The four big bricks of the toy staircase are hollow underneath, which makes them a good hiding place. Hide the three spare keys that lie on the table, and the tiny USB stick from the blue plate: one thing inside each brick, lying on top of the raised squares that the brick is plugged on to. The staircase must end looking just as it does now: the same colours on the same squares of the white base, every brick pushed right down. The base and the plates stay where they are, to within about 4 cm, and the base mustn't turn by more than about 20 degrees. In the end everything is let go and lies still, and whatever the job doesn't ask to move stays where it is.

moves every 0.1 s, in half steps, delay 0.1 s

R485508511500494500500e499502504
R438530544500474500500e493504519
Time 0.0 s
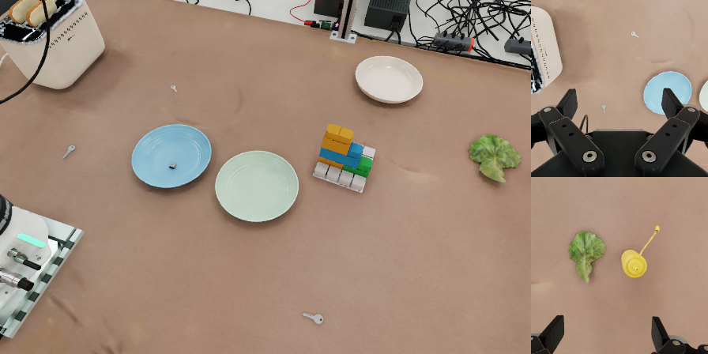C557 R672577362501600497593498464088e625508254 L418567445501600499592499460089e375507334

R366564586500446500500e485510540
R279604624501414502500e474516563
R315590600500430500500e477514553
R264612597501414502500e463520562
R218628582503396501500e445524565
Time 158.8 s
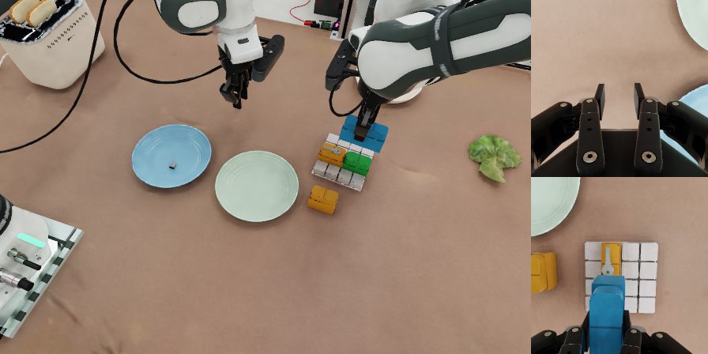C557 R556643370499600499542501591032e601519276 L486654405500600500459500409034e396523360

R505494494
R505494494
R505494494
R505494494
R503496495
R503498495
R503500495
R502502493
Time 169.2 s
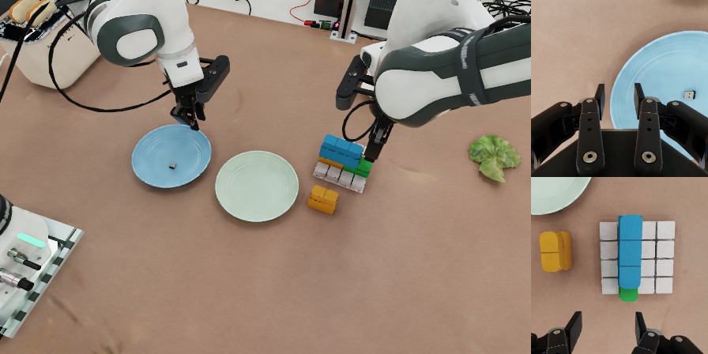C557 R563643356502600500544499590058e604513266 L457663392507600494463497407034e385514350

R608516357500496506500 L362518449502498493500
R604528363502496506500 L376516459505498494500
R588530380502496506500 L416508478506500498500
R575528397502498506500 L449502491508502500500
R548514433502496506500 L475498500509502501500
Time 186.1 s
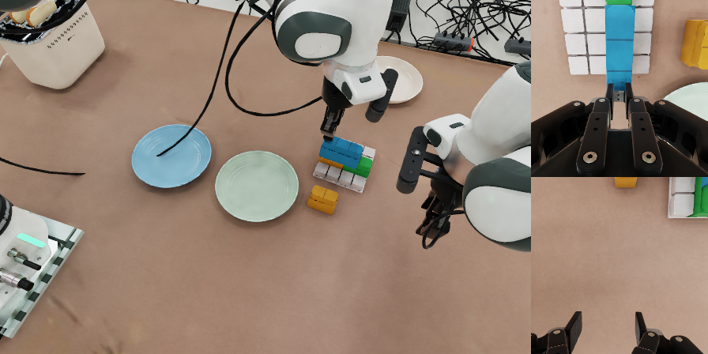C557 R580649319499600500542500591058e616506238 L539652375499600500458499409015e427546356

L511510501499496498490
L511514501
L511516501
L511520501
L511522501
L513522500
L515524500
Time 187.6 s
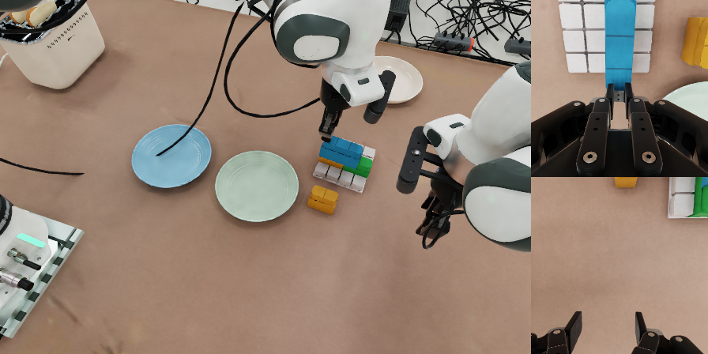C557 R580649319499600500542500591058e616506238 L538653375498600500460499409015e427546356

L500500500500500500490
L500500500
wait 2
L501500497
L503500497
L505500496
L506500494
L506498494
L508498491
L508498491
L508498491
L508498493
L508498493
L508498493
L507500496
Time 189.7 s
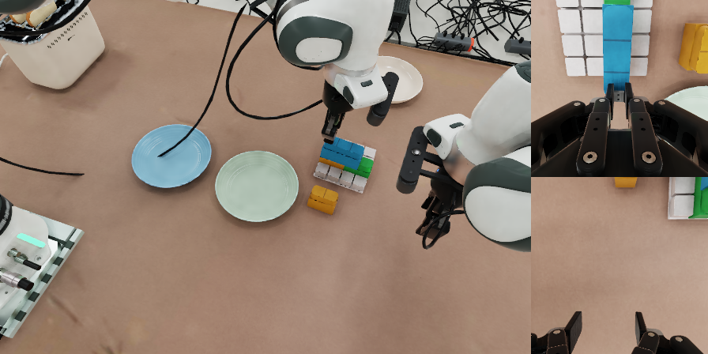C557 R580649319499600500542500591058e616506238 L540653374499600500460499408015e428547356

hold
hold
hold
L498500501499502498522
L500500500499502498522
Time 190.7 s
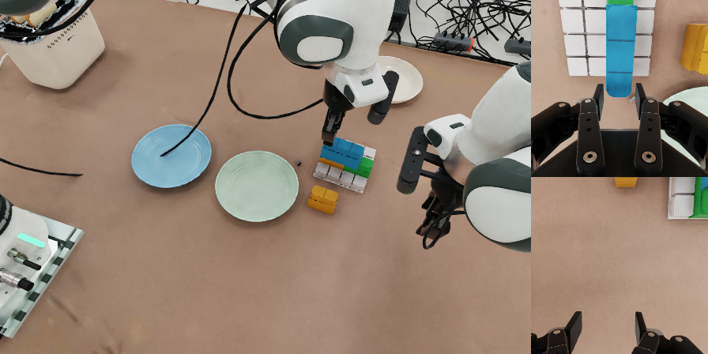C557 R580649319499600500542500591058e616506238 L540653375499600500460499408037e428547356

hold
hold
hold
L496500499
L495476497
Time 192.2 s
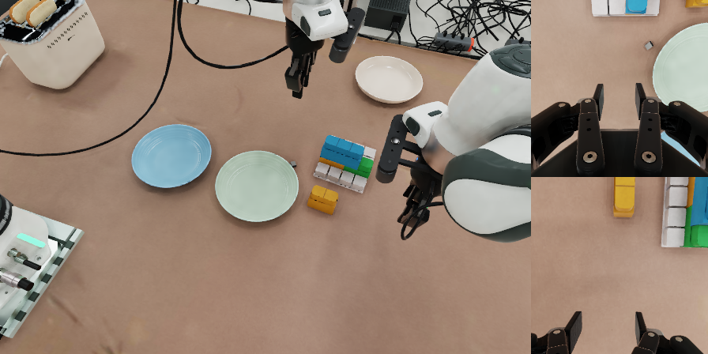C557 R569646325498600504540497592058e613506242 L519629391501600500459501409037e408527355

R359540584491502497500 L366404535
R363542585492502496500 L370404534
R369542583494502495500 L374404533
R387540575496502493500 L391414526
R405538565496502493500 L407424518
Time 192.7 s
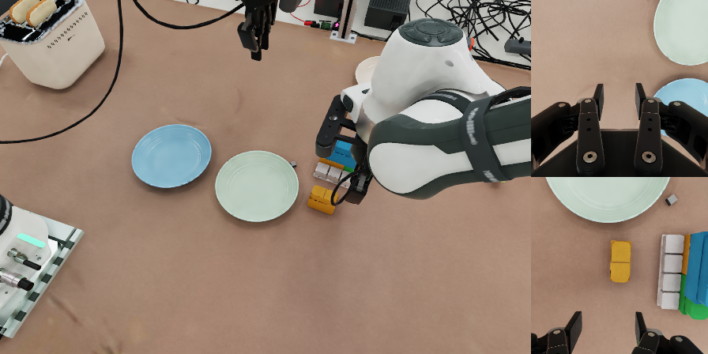C557 R546647337497600501539500592058e604510258 L497613402501600500459501409037e394516347

R438536549496504493500 L439448500
R463534535498504492500 L467468487
R482532522498504492500 L487480479
R490530514500504494500 L495486476
R493528511500502494500 L497484478
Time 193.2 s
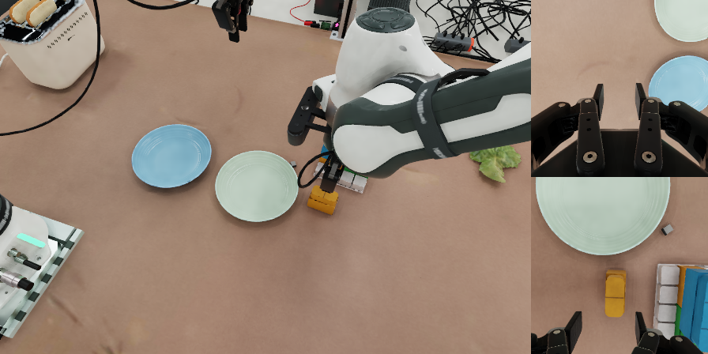C557 R537649343497600500539501592058e598514266 L488607406500600502459501409037e389512341

R493526511500502494500 L498482480
R491526511498502494500 L497482484
R492522509 L496484489
R496514508 L498490494
R502506506 L499496498
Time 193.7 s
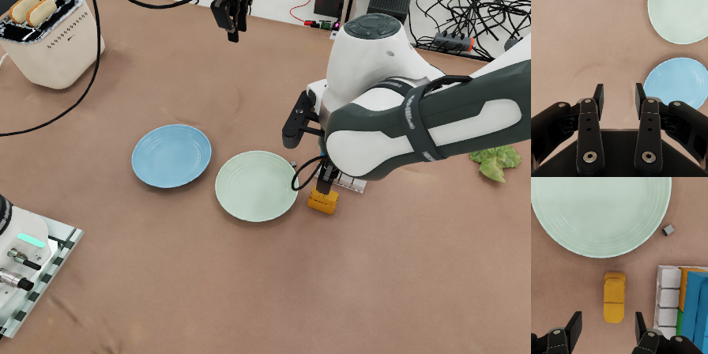C557 R536652344499600500540501592058e597516269 L488605404500600500460500408037e389511340

R503498503
R504494499 L502506499
R503492497 L502506499
R503494495 L503504501
R505494494 L503502501
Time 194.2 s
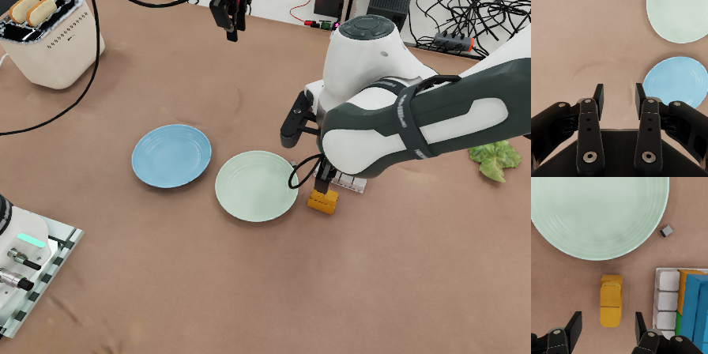C557 R535653345500600499540501592058e596517270 L487605403500600500460499409037e389511339

R505494494 L503502503
R505494496 L503502503
R505494496 L503502503
R505494496 L503502503
R505496494 L503502503
R505498494 L503502503
R505500494 L503502503
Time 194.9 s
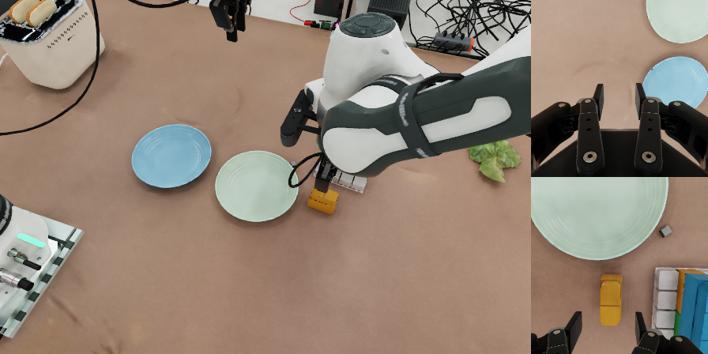C557 R535652345500600499540501592058e596517270 L487605403499600500460499409037e389511339

R503502495 L503502503
L504502501
L504502501
L504502501
L504502501
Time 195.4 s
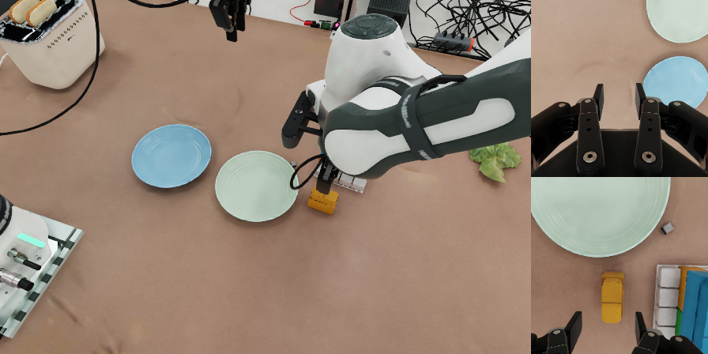C557 R536652344500600499540501592058e596516269 L487605404500600500460499408037e389511339

L504502501
R487512525503486501470 L504502501
R475522548503472501470
R455540583501452502471
R436560618501438502487
R423580643498428501500
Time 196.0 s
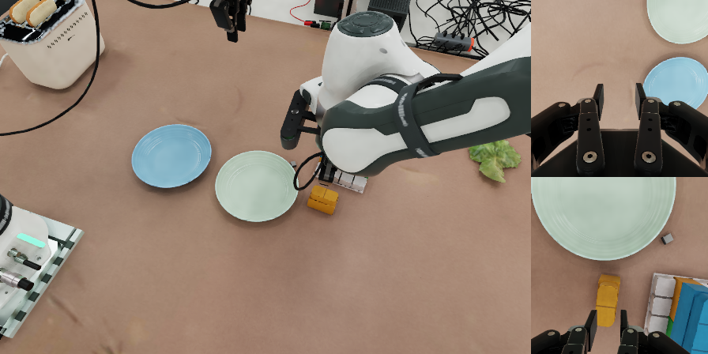C557 R534652348500600501526499597028e595518272 L487605404500600499460499408037e389511340

R420596653496424501500
R426594638494432500500
R431584622494442500500
R448560583494464502500
R464538551494480502500
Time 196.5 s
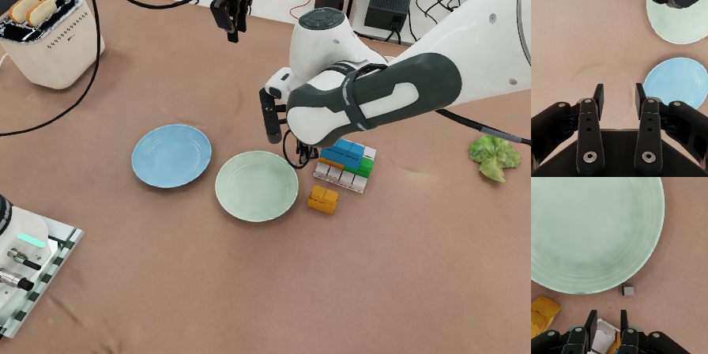C557 R524663369500600502483498599028e588533288 L488606403500600499460499409037e389511340

R479522527494490502500
R488514514496494501500
R491512511496496501500
R494514508
R494516508
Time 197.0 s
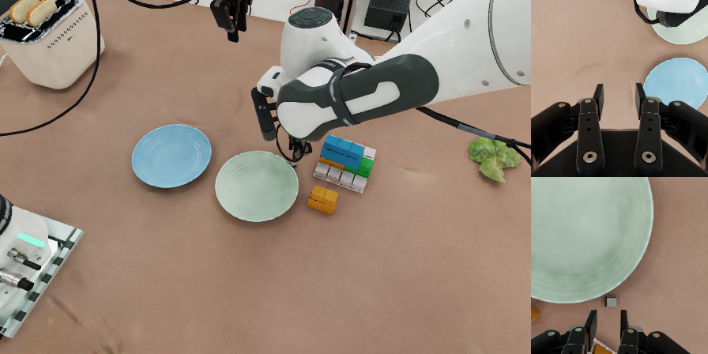C557 R521665373500600502478498597028e586539292 L488605404500600500460500409037e389511340

R494516508
R496512508
R497506503
hold
R499496496
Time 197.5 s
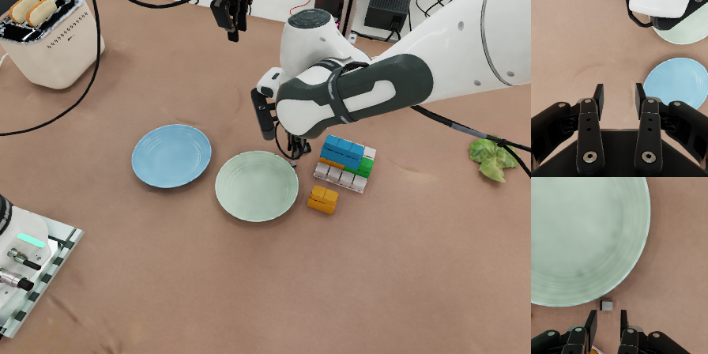C557 R521668375499600500477500597028e586541294 L488605404500600500460500409037e389511340

R501494496
R503496497
R503496497
R503496497
R503496497
R503496497
R503496497
R503496497
R503496497
R503496497
R503498497
R503498497
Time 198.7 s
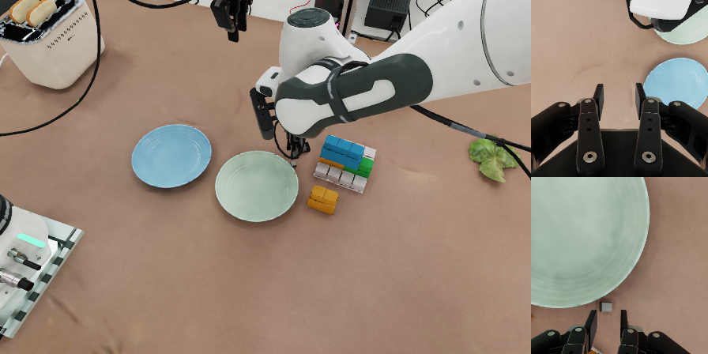C557 R520667375499600500477500597028e586541294 L488605404500600499460500409037e389511340

R503500497
R503502497
R503502497
hold
hold
hold
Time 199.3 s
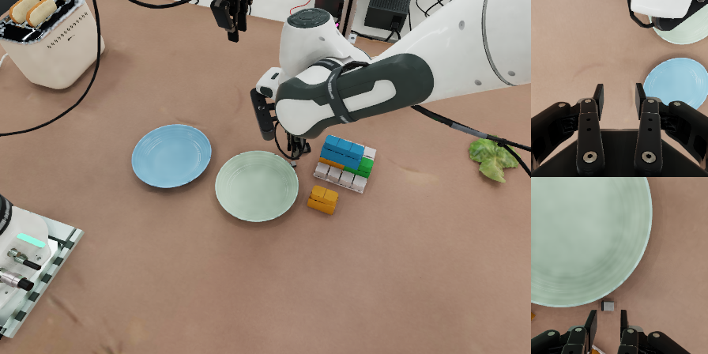C557 R521667374500600500477500597028e586541294 L488605404500600499460499409037e389511340

hold
hold
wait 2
R509508508500502500507
R519518515500504500507
R519530515498504501507
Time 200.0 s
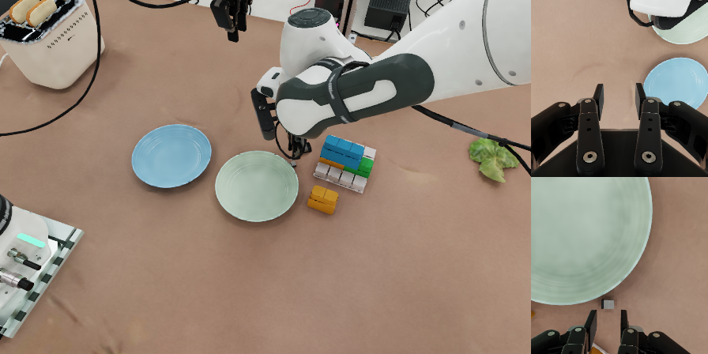C557 R522667374500600500477500597031e586541294 L488605404500600499460499409037e389511340

R512542511
R500538508
R490544507
R485544507
R486542509
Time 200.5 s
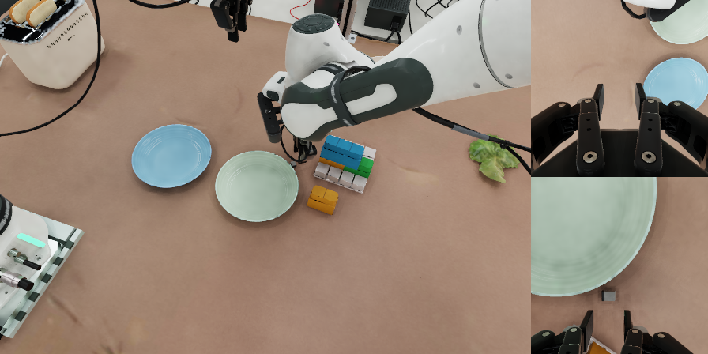C557 R525671375502600499478501598035e586542295 L488605404500600499460499409037e389511340

R483536505
R480528502
R478522503
R477518499
R475518495
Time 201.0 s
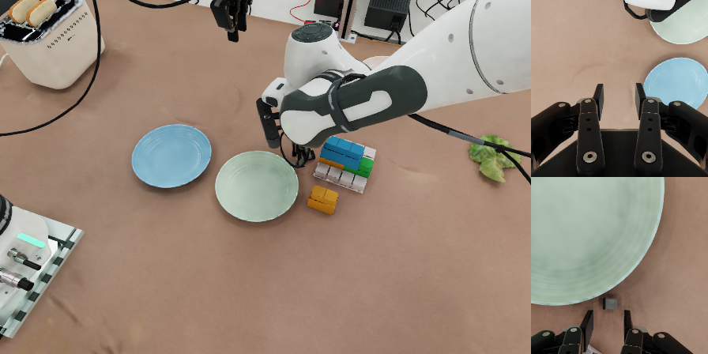C557 R524674374501600499478502597035e585543296 L488605404500600499460499409037e389511340

R478518496
R481518500
R484516503
R487516506
R488516508
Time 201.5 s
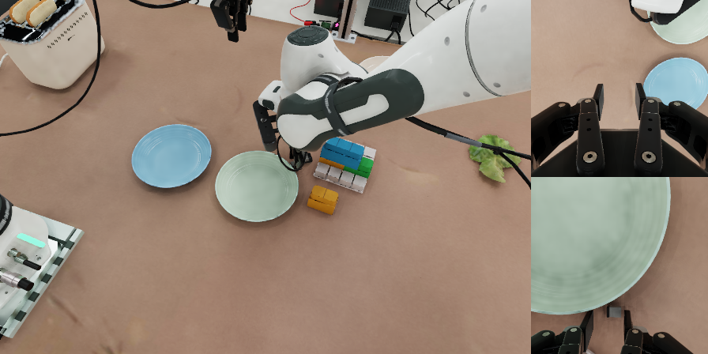C557 R522674372501600499477502597035e585543295 L488605404500600499460499409037e389511340

R488516508
R489514505
R491512505
R493506504
R494502506
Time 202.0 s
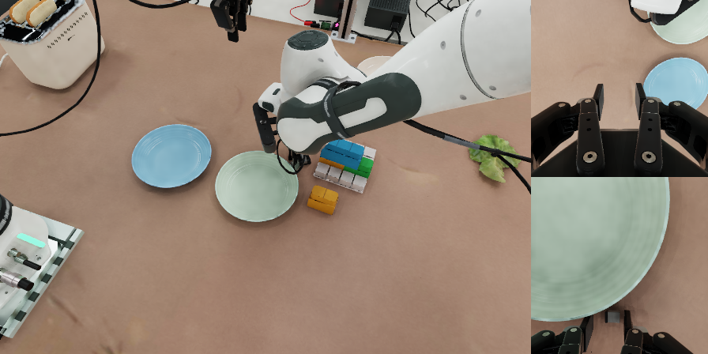C557 R522676372500600499478501598035e584544296 L488605404500600499460499409037e389511340

R494498506
R495496506
R497498503
hold
hold
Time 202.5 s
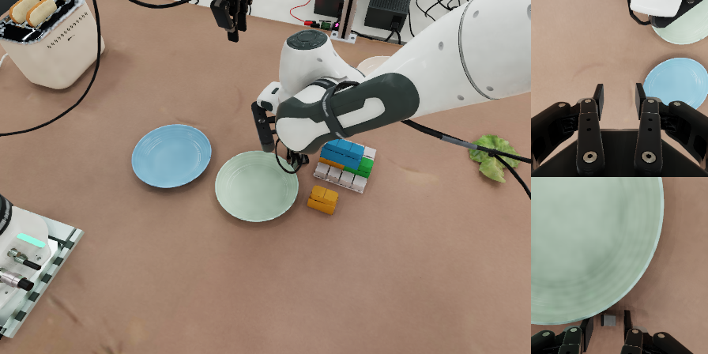C557 R521676373499600500478500598035e584545296 L488605404500600499460499408037e389511340

hold
R503500497
R504498499
R504498499
R504498499
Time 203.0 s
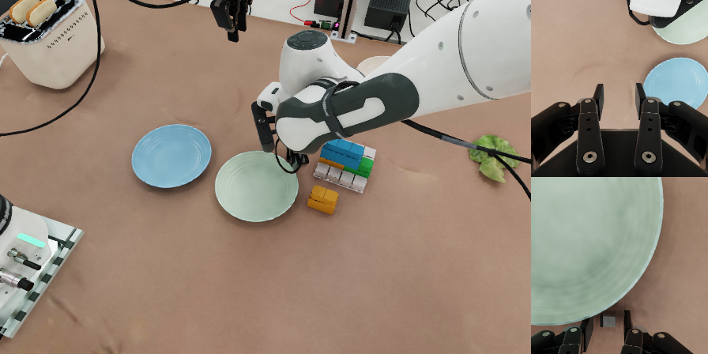C557 R521676373499600500479500598035e584545296 L488605404500600499460499408037e389511340

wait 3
R500502500
R499504503
R497508503
R497512503
R497514503
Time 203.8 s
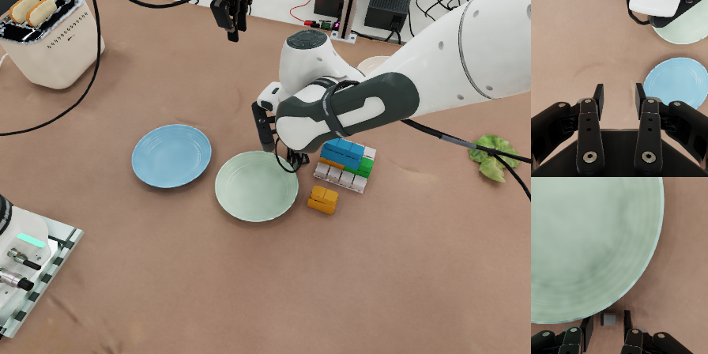C557 R521677373500600499479501598035e584545296 L488605404500600500460499409037e389511340

R497514503
R497514503
R497516503
R498520501
R498522501
R498522501
R498522501
R500500500
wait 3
R500500500500500500465
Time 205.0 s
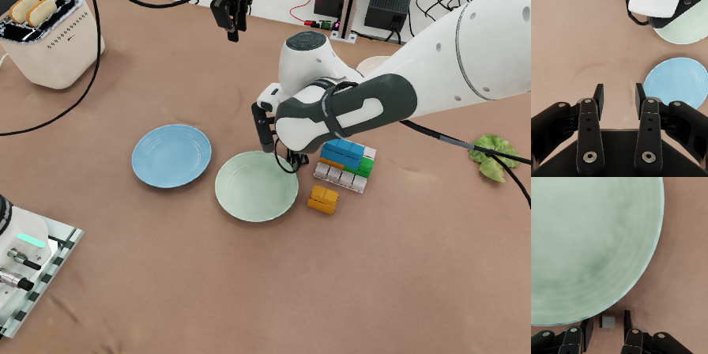C557 R521677373500600499478501598035e584546297 L488605404500600500460499409037e389511340

R500504500500500500465
R500504500500500500466
R501506497500500500482
R501506497500500500485
R501506497500500500485
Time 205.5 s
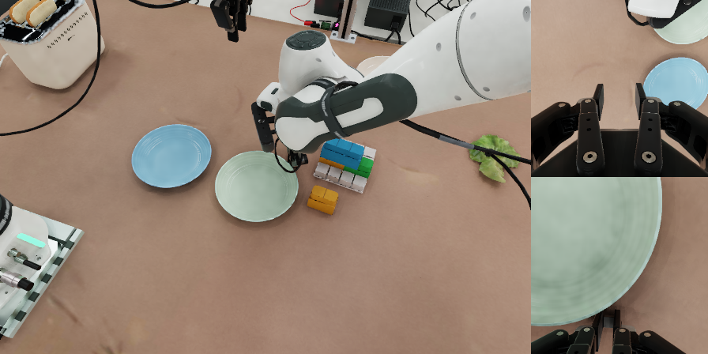C557 R521677374500600499478501598015e584545296 L488605404500600500460499409037e389511340

R501506497500500500485
R501506497
R501506497
R501506497
R501506497
R501504497
R501504497
R501504497
R501504497
R500500500
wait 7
R500474500
R501448497
R512406498500516500490
R520366498500534500490
R558350499500558500490
R592352499498574501490
R613362492498582501490
R616368489498582501490
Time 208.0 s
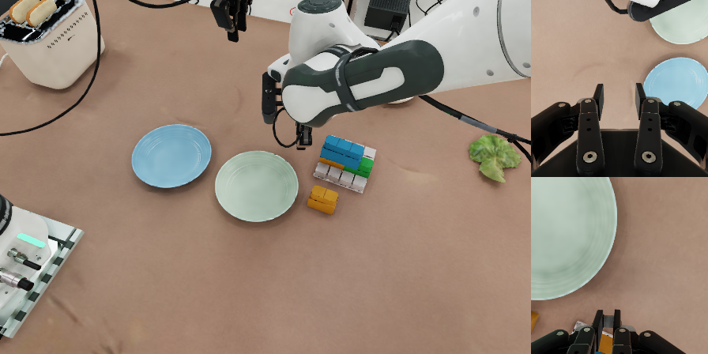C557 R527661377500600501506499600015e588537292 L488605404500600500460499409037e389511340

R588404481498564501490
R558438478497546503490
R527474473497526503490
R511496476497514503490
R502500480497508503490
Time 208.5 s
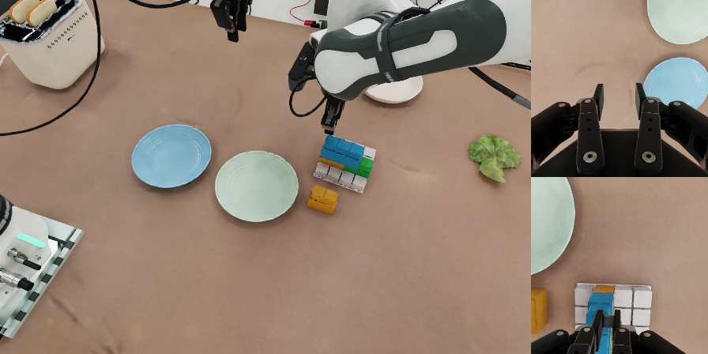C557 R541650377501600501539499592015e593528286 L488605404500600500460499409037e389511340

R498498488499504504490
R496496493502504506490
R494496495502504506490
R494494495502504506490
R495490497
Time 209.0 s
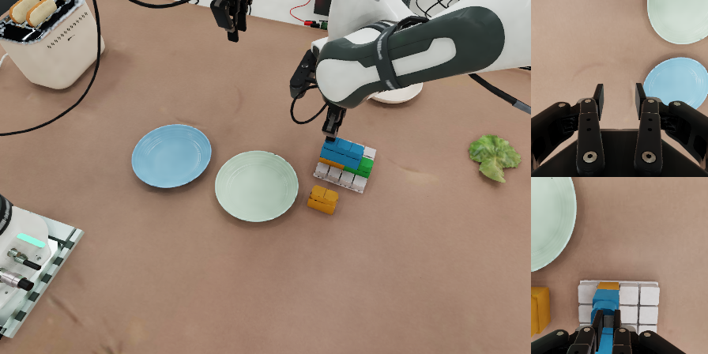C557 R542652375502600500540500592015e593528286 L488605404500600500460499409037e389511340

R495490497
R495490497
R495490497
R495490497
R496490495
R498490494
R500490494
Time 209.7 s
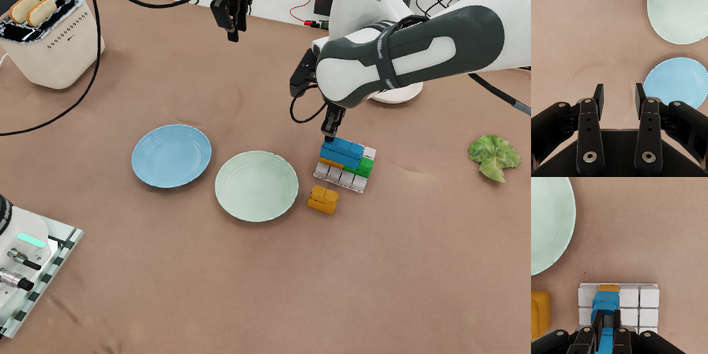C557 R541652376500600500541500591015e593528285 L488605404500600500460499409037e389511340

R503490495
R503490495
R501492497
R500492500
R501496502
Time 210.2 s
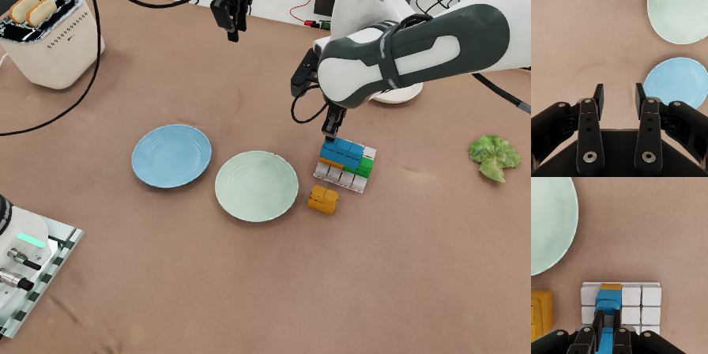C557 R541652375500600500542500591015e594527285 L488605404500600500460499409037e389511340

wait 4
R498506501
R496508501498496501490
R494512502
R495514504
R495518504
R493520504
